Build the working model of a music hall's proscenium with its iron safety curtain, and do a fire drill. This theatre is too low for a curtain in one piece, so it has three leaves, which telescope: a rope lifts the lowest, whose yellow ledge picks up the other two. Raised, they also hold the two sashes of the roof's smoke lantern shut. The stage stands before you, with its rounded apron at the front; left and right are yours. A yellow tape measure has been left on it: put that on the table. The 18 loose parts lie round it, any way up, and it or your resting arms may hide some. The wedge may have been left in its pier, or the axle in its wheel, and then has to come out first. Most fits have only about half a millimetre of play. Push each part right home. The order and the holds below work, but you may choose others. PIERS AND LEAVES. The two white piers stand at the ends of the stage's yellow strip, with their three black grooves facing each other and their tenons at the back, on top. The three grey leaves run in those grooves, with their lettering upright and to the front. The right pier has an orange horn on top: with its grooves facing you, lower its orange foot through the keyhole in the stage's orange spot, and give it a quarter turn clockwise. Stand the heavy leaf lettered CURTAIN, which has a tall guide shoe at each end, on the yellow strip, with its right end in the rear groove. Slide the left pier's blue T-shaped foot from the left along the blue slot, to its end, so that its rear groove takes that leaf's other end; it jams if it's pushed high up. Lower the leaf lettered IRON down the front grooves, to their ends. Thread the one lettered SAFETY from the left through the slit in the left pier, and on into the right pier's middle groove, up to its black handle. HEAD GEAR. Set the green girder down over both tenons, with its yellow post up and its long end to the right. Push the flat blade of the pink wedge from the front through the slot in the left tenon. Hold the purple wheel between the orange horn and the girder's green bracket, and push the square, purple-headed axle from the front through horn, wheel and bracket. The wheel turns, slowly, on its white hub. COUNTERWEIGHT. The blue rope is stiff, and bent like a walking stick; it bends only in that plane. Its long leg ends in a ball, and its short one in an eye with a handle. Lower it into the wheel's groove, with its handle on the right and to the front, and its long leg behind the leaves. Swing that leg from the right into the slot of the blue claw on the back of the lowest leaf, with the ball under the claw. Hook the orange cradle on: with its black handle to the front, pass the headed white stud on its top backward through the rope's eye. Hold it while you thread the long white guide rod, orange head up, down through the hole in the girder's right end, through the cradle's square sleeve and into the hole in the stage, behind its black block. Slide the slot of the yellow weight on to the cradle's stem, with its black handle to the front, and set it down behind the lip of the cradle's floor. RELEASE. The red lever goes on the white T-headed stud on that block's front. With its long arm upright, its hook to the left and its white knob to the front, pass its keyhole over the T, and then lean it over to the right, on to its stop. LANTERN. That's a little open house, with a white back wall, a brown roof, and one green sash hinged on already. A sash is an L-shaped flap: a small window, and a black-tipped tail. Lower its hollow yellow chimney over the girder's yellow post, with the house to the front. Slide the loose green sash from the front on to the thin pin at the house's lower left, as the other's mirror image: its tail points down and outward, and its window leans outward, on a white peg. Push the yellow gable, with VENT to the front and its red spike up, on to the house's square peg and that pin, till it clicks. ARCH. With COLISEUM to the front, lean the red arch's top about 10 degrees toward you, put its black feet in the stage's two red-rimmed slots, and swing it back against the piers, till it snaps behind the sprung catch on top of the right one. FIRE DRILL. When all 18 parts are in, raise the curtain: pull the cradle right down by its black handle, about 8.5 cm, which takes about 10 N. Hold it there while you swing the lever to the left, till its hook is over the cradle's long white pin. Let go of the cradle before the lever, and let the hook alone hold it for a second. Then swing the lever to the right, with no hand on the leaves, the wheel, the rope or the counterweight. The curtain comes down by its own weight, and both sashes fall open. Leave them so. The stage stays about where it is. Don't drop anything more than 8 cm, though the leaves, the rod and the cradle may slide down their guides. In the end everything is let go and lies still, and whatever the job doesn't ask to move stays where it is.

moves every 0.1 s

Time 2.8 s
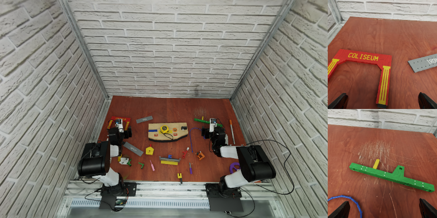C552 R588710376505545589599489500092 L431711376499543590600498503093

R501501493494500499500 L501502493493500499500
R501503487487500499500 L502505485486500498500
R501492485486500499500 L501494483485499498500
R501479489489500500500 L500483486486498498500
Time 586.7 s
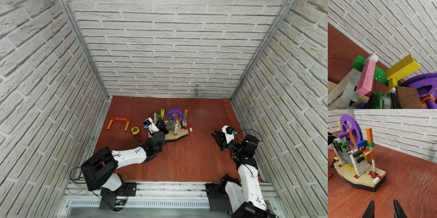C552 R578677345438522575577501564025 L498673366508512599574432502019

L499503500
L499503499
L499503499
L500503499
L500503499
L500503499
L500503499
L500503499
L499503499
L499503499
L499503499
L500502499
L499502499
L499502499
hold
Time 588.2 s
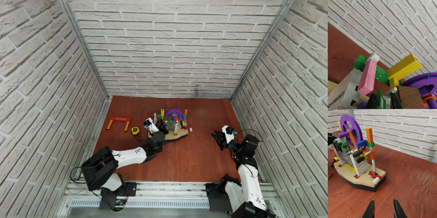C552 R578677345438522575577501564025 L498674366508512599574433503019

hold
hold
hold
L496502488498498501500
L491504477496496503500
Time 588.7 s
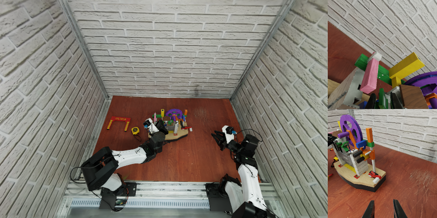C552 R578677345438522575577501564025 L497675365507514599575434504019

L488508467495496505500
L488508464494497506500
L482522461490500512540
L477536458486502519540
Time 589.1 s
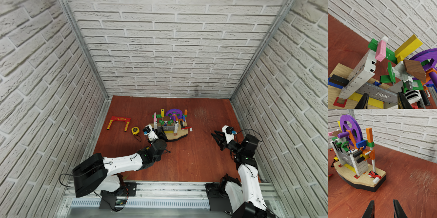C552 R578677345438522575577501564025 L495679353508521597581442506049

L469548453483505525529
L466554450481507529509
L464557450480510530505
L464557451479511530500
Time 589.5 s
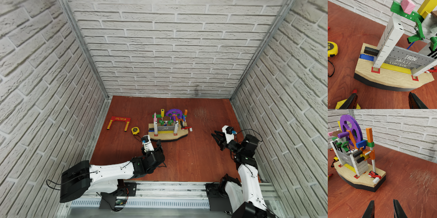C552 R578677345438522575577501564025 L489692339510538592593463505067

L467555455479513528500
L471554457479514527500
L481546467483513521500
L491538475486512516500
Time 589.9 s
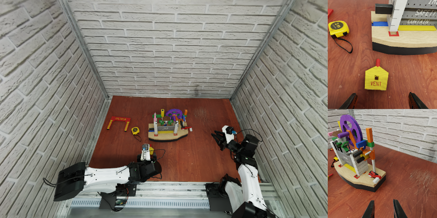C552 R578677345438522575577501564025 L481709326511559580599492493067

L496529491491508510500
L498523502495504506500
L496518509497501503500
L496513513499498501500
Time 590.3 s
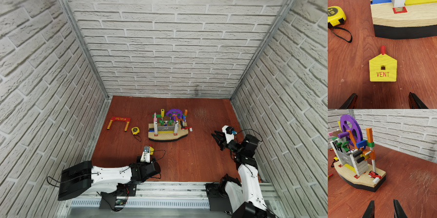C552 R578677345438522575577501564025 L479717325508565576599501489067

L500506509
L503502505
L504498503
L503498502
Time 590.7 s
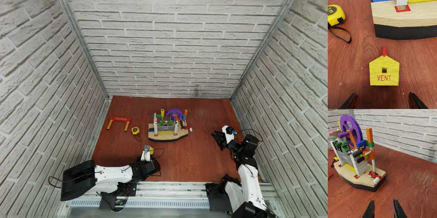C552 R578677345438522575577501564025 L479719326507565576599501489067

L501499502
hold
hold
hold
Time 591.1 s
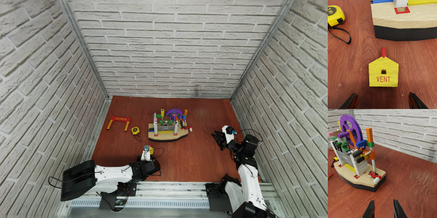C552 R578677345438522575577501564025 L479718327508565576599500490067

hold
hold
L500504505
L501508511
L502511514
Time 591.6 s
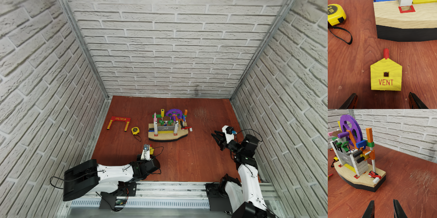C552 R578677345438522575577501564025 L478720328506565576600501491067

L505509514
L508504511502503498500
L509501509502503497500
L508501507502502497500
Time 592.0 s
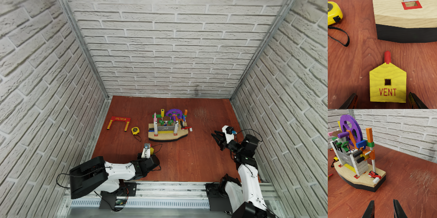C552 R578677345438522575577501564025 L478723332506565575600502491067

L506501507
L505502506
L504502506
L504502506
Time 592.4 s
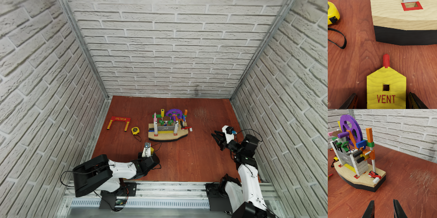C552 R578677345438522575577501564025 L479724334506565576600501491067

L504502506
L504502505
L504501503
L504500502
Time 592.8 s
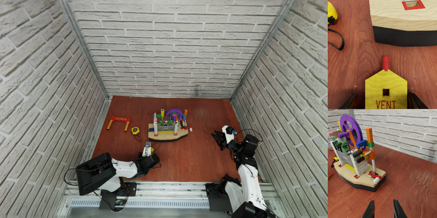C552 R578677345438522575577501564025 L479725335507565576600500491067

L503499501
L502499501
L502499501
hold
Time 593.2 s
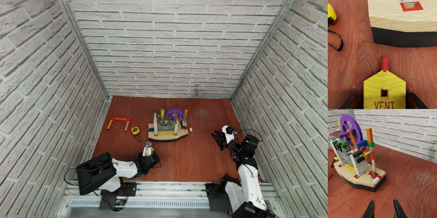C552 R578677345438522575577501564025 L479725335507564576600500490067

L501499500500501500460
L501500500500501500460
L501500500500500500460
L500500500500500500460
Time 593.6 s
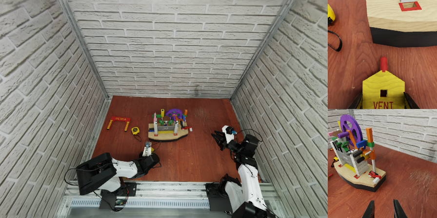C552 R578677345438522575577501564025 L480725335508565576599500490051

L500499500500500500460
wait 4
R498503500492503505500 L496492498498501504490
R496507499484506510500 L491484495497502508490
R493509498478508515500 L507470499504508504490
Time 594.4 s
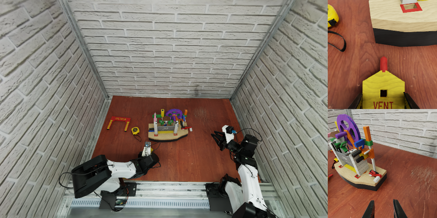C552 R577678345439525575579509561025 L479722334508565576599502488051

R489507497475508517500 L525460505511513499490
R487505496473509518500 L539461504517522501490
R487503495471510518500 L548461502521528505490
R486502494468512519506 L555460500524533510490
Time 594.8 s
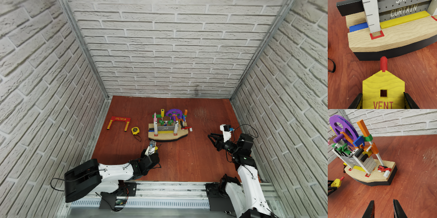C552 R573680343438532572578533553025 L486714334520557579596506472051

R485503493465514519506 L558461498526536515490
R482504492462516519500 L559465496526535519490
R481505490460518518500 L561466496526534519490
R481505490460519517500 L560465497524530515490
